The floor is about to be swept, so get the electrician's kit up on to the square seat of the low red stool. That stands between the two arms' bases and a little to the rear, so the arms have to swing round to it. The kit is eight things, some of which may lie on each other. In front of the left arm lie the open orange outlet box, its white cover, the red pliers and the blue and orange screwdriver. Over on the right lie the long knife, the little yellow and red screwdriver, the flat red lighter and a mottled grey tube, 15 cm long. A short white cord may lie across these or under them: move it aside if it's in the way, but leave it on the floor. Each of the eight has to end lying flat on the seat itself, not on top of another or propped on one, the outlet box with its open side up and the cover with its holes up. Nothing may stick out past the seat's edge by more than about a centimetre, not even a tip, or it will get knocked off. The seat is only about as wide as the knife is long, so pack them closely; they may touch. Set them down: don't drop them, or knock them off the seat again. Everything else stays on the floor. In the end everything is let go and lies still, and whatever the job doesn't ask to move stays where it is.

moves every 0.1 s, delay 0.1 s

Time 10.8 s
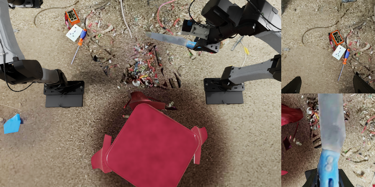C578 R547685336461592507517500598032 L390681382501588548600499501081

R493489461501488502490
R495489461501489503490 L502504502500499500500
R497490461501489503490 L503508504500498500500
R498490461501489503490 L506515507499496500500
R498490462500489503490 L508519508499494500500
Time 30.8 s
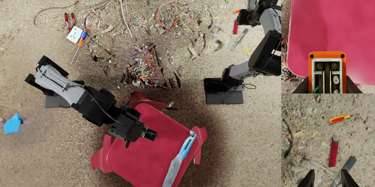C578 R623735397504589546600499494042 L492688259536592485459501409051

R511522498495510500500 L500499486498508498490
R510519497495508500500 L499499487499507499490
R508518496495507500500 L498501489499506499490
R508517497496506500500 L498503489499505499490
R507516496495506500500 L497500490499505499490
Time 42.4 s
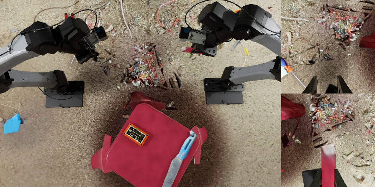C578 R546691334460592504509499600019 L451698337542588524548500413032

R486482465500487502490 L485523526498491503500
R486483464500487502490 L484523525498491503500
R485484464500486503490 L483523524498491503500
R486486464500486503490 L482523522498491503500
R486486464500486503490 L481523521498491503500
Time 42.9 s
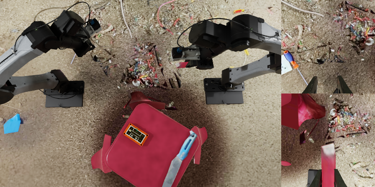C578 R540687319461592496488499599019 L445705347538588530560501420032

R485487463500486503490 L480524520498491502500
R484487463500486503490 L479525520497490502500
R484488463500486503490 L478525518497490502500
R483488463499485504490 L478525517497491502500
R483489463499485504490 L477525516497491502500
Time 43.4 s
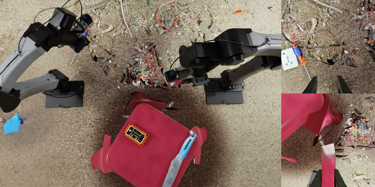C578 R533686301464592487464499593019 L436714357532587536573501432032

R482488462499484504490 L477525515497491501500
R483488460499483504490 L477525514497491501500
R483489460498482504490 L476525513497491501500
R483489460498481504490 L477526513497490501500
R483489459498480504490 L477527513497490501500
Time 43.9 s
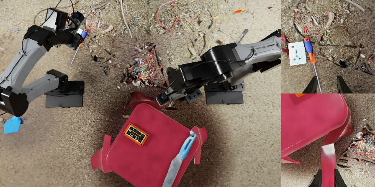C578 R525686286467593481446498584019 L426722364526587542583502444032

R484489457497479504490 L478528512496490501500
R486491457497479503490 L479530512496489501500
R488493460497479502490 L483533510495490501500
R491496464498481502490 L487533507494491500500
R494496471497484502490 L490529505494492500500
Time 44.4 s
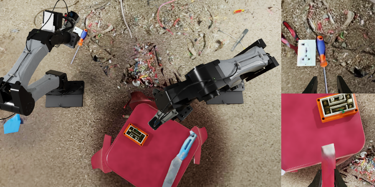C578 R517686270471592473429498570019 L419731370521586547590502456032

R497498477497486502490 L492524503494493500500
R498498482497488502490 L493521501494493501500
R497499483497489502490 L494519501494493501500
R496498484497490502490 L493517500495493501500
R497497485497491502490 L494516499495494501500
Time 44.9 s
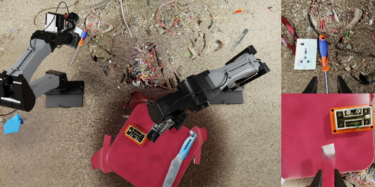C578 R515689263476593471420498560019 L419737372520586547591501460032

R498496487496492503490 L494516499495495501500
R498496487496492503490 L495517500495495501500
R499497489496493502490 L495517500495495501500
R501501489497493501490 L495517499495495501500
R501501491497494500490 L495514498495495502500
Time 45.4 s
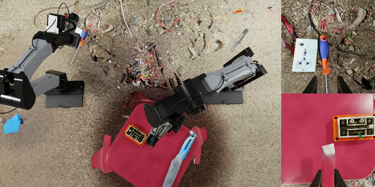C578 R513690260476592469418497557019 L418740373519586548592500462032

R503502493498495499490 L495513497494496502500
R503501494498495499490 L494511498495496502500
R503500494498496499490 L495510498495497501500
R503500495498496499490 L495509498496497501500
R503500495498496499490 L496509498496497501500
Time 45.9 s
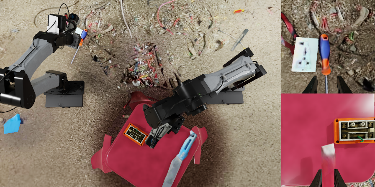C578 R513690259475591467416497555019 L418741373518586547593500463032

R503500495498496499490 L496509498495497502500
R503500495498496499490 L496509498495497501500
R503500495498496499490 L496509498496497501500
R503499495498496500490 L496509498496497501500
R502499496499497500490 L496509498496497501500
R502499497 L496509498495497501500
R501499497 L496509498495497501500
R501499498 L496508498496497501500
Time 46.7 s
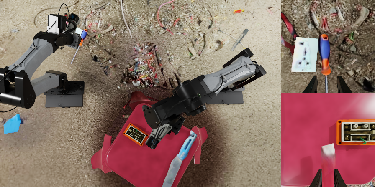C578 R513691258477591466415498553019 L418741373518586547593500463032

L496508498496497501500
R501499499 L496508498496497501500
R501499499 L496508498496497501500
R501499499 L496508498496497501500
R501499499 L496508498496497501500
R501499499 L496507498496498501500
R501499499 L497505498497498501500
R501499499 L497503499
R501499499 L497502499
R501499499 L498502499
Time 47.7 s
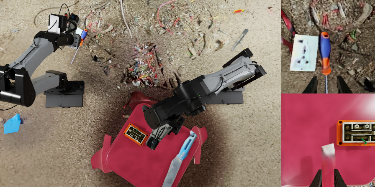C578 R513691258477591466415498552019 L418743373517587545594500465032

L498502499
R501503499 L499507500
R501507500 L500513502498498501500
R503511501 L501520503498497501500
R504508502 L501523502497497501500
R505500503 L501520500497498501500
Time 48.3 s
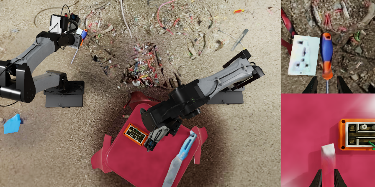C578 R512698257479592467414500552019 L418746375516587546594500467032

R505494503498500503490 L501517500
R504492502497500504490 L502514501
R504493502498500503490 L502513501
R504494503498500503490 L502512500
R503493503498500503490 L502510499
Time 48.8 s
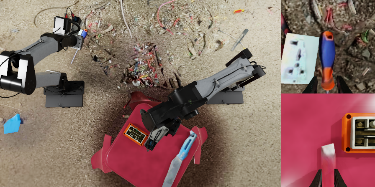C578 R513701257480592467414500552019 L418752376515588545595500469032

R503493503498501503490 L502510499
R503495503 L502510500
R503496503 L502510499
R503495503 L502507498
R503495503 L502504498
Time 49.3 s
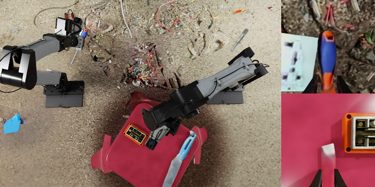C578 R513702257478591465414499552019 L418755376515588545595500469032

R503496503 L502503499
R503496503 L501502499
R503496503 L501502499
R503496503 L501502499
R503496503 L501502499
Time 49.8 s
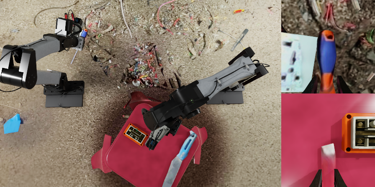C578 R513702257477591465414498552019 L418756376515588545595500469032

R503496502 L501502499
R502496502 L501502499
R502496502 L501502499
R502496502 L501502499
R502496502
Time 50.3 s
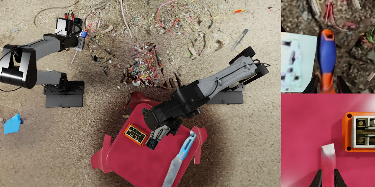C578 R513702257477591465414498552019 L418756376515589544595500469032

R501496502
R501496502
R501496501
R501496501
R501496501
R501496501
R501496501
R501496501
R501496501
R501496501
R501496501
R500496501
R500497501
R499497500
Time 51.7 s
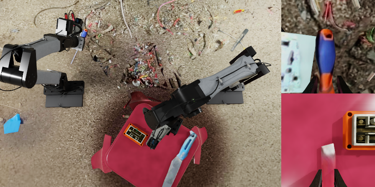C578 R514701258477591465414499552019 L418756376515589544595500469032

R499498500
hold
R499498500
R499498500
R499498500 L500500500500500500469
R499498500 L500500500500500500469
R499498500 L501500500500500500478
R499498500 L501500500500500500478
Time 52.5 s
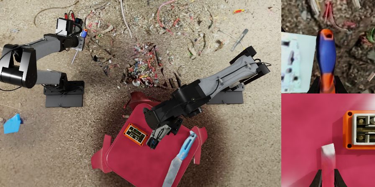C578 R514701258477591465415499552019 L418756376514589544595500469023

R499498500 L501500500500500500478
R499498500 L501493500
R499499500 L501487499
R499498500 L501476500
L502465505
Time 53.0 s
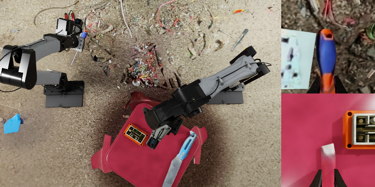C578 R514701258477591465415499552019 L418756374513590541595500468023

L503457512505500498490
L505452518508500497490
L504458517508500497490
L503466514507500497490
L503474512506500498490
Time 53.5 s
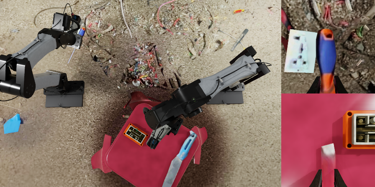C578 R514701258477591465415499552019 L418747373513591540595500468023

L502479511506500498490
L502481511506500498490
L502482511505500498490
L502482511505500498490
L502482511505500498490
L502482511505500498490
L502482511505500498490
L502482511505500498490
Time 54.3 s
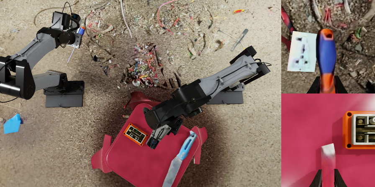C578 R514701258477591465415499552019 L418745374513591540595500468023

L503485509505500498490
L502492504
L501495502
L501496502
L501496502
L501496502
L501496502
L501496502
L501496502
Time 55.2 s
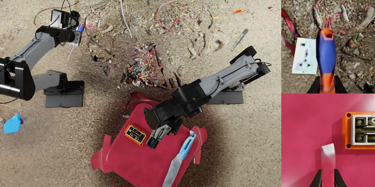C578 R514701258477591465415498552019 L418742376514589543595501468023

L501497502
L501497501
L500498501
L500498502
L500498501
L500498501
L500498501
R499501500501500500514 L500498502
R499501500501500500510 L500498501
R499501500500500500508
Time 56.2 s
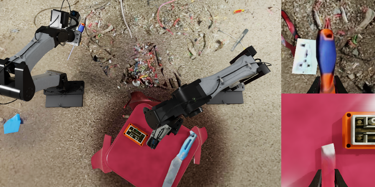C578 R514700258477591465415498552025 L418741376515589544595500468023

R500503500
R500503500
R500503500
R501499502 L503496500500501500490
R502495503 L505493499500502500490
R503486506 L511487497501504500490
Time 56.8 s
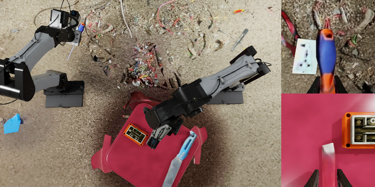C578 R514700258477591465415499552029 L419741376515589544595500468023

R503479507 L515482495501506500490
R505473512500503501500 L522476493501509500490
R506471516500506500500 L525472493502510500490
R507475525500512500500 L527470491502510499490
R508479531500518501500 L526470490502510499490
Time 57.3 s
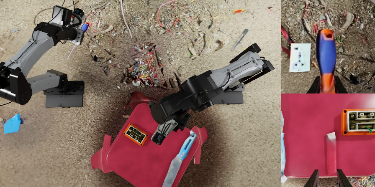C578 R518689262477591466416499554029 L426731373520589542590500457023

R511489539500522500500 L525470489502509499490
R514497543500524499500 L525471489502509500490
R515506544501525498500 L525471487501509500490
R512510543502525497500 L524471487501509500490
R511512543502525497500 L523472486501508500490
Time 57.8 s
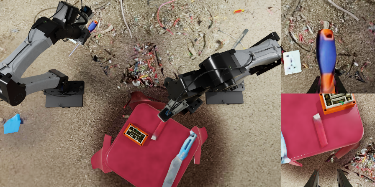C578 R525682277466590471433499575029 L437718367528588539581499442023

R511512543501525497500 L523473485501508500490
R512512543501525497506 L522475484501508500490
R511511543501525498506 L521476484501508501490
R512512543501524498506 L521478483500508501490
R512514544502524497500 L521479482500508501490
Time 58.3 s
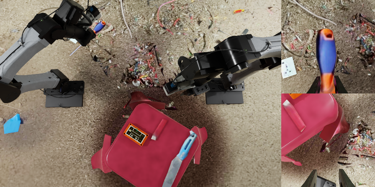C578 R531682294459590482460500592035 L447705359537586535571499429023

R513515543502524497500 L521479481500507501490
R514516543502524496500 L521479479501507502490
R515517543501524496506 L520480478501507502490
R516518544501523495506 L519482478501507501490
R516519543501523495505 L518483477501507501490
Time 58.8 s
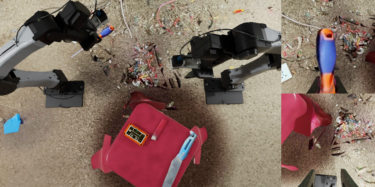C578 R537683310455589494488500599040 L455694349542586530559499420023

R516520542501522495500 L517484475501507502490
R517521542501522495500 L517485473501507502490
R517522542501522495500 L516486473501507501490
R516522541501522495500 L515489472501506501490
R515522541500521496500 L515490470501506501490
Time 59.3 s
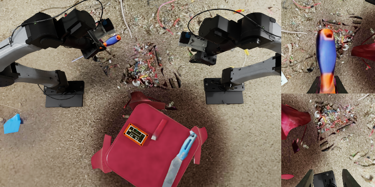C578 R545687329457590510523500597045 L462684335549585522544498410023

R515522541500521496500 L515493469501506502490
R517523540500521496500 L515495469501506502490
R518524538500520497500 L515498468501506502490
R520525538499520497500 L515499467502506501490
R523525536499520496500 L515501467502506501490
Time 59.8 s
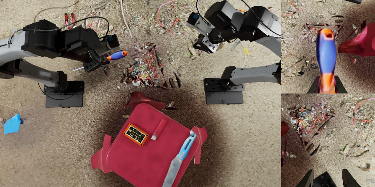C578 R553691346462590523553500585045 L468679319552584513528498404023

R524526533499519496500 L515503467502505501490
R525527531498519496500 L515504467502505501490
R528527530498519496500 L516505466503506501490
R530528528498519497500 L517504466503506500490
R531528526498519497500 L518504465503506499490
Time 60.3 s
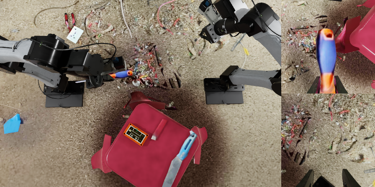C578 R562697358470590533574500567045 L472679304554584506515498401023

R533529522498519497500 L519503465502506499490
R534529521498519497500 L518503464502507499490
R536530518497519497500 L519504463502507499490
R537530517497520497500 L518504462503507499490
R538531514497520497500 L518505462503507499490
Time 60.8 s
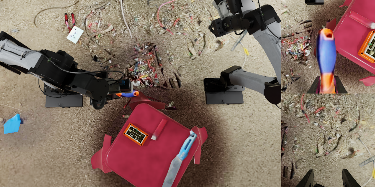C578 R578705369482590541592500539045 L478678286555583497498497400023

R539531512497520498500 L518505462503508499490
R541532509497521498500 L518505462502508499490
R540532508496521498500 L518505461503509499490
R540532506496521498500 L518505460503509499490
R540532506496521498500 L517506459503511499490
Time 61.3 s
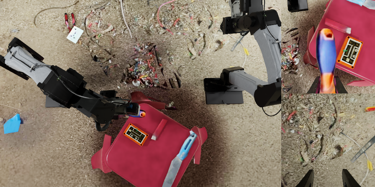C578 R593713374495589545599500510045 L484678270556582490486497401023

R541534504496521499500 L517506458503511499490
R541535503495521499500 L516507457503512499490
R541536502494521499500 L515507455502512499490
R540537502494521500500 L515508455502513499490
R540537502494522500500 L515508455502513498490
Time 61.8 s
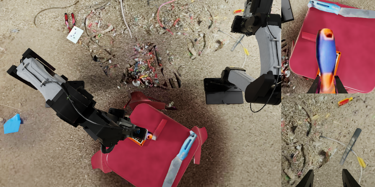C578 R610721378508589545598500481045 L490677254556581482472498404023

R539538501494522500500 L515509455502513497490
R535541500494522500500 L515512456501513497490
R530541498494521501500 L514514459501512497490
R523537495494517501500 L510515468502510498490
R517535494494514501500 L508518474503509500490
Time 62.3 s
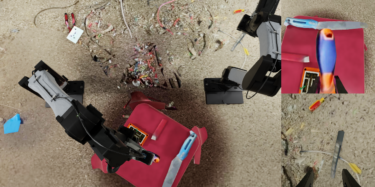C578 R624730382520589541589501455045 L496678239557577472458498409023

R512533494494512501500 L508518478503508500490
R510533494494510501500 L509519480503507501490
R509531493494509500500 L507519482503506501490
R507527492494507500500 L505517485503505501490
R505524491494506500500 L505517487503505502490
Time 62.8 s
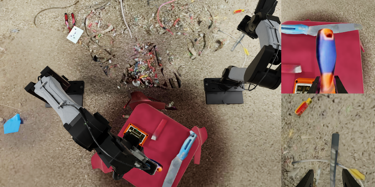C578 R627736384524589538583502445045 L499681234555577469452499413023

R505523491495505500500 L505517487503504502490
R504523491495505500500 L505519488503504502490
R504524490494504500500 L504521490504503503490
R504525491494505500500 L504520491504503504490
R504523491494504500500 L504518492504503503490
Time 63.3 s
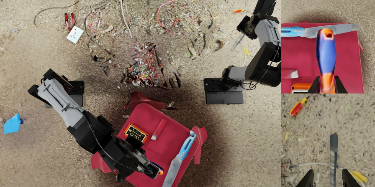C578 R628739384525589537581502441045 L500682231553578467449499414023

R503521489494503500500 L503517493503502502490
R502518489495502500500 L503514494503502502490
R502517490495502500500 L502514495503501502490
R502516490495502500500 L502514495503501502490
R502516490495502500500 L502515496503501502490
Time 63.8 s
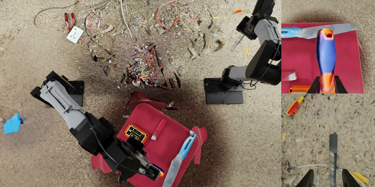C578 R629740384525590536580502440045 L500683231552579467447499415023

R502516490495502500500 L503514496503501502490
R502516490495502500500 L502515496503501502490
R502516490495501500500 L502515495503501502490
R502516490495501500500 L502515496503501502490
R502516490495501500500 L502515496503501502490
R502516490495501500500 L502515496503501502490
R502516490495501500500 L502515495503501502490
R501514492496501499500 L502515495503501502490
R501508495497501499500 L502514496503500501490
R501503498 L502512497
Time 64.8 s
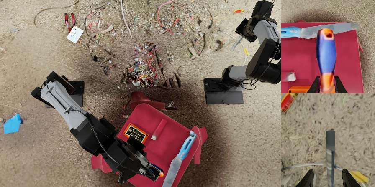C578 R629744382526591533579500439045 L501684230552579467447499415023

R501502499 L502512497
L501513497503501502490
L501513497503501502490
L501512497502501502490
L501512497502500502490
L501512498503500502490
L502512498503500502490
L502512498
L502511497
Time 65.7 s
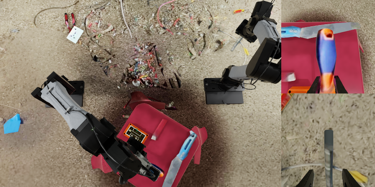C578 R629744382527591532579499439045 L501684230551579467447499415023

L502509497
L502509498
L502509498
R501505501 L501515499504500504490
R502511502501499499500 L501520499506500507490
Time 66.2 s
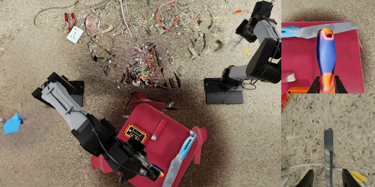C578 R630744382527591532579499439045 L500685230551580467447499415023

R504518503 L503526499507500509490
R504521501 L504529498507500509490
R504518500 L504525498506500508490
R503515500 L504521498503500505490
R503512501 L506518497
